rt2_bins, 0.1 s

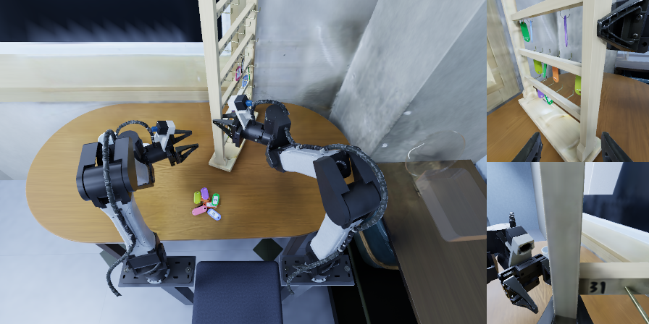R 368 59 244, 37 93 0, 93 -37 0, 14. L 362 147 158, 43 -90 0, -90 -43 -2, 55. Camera -172 5 835, 55 -3 -83, -1 -100 2

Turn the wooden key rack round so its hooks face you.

0 132 132 128 128 128 119 255 127 136 129 128 128 135 102
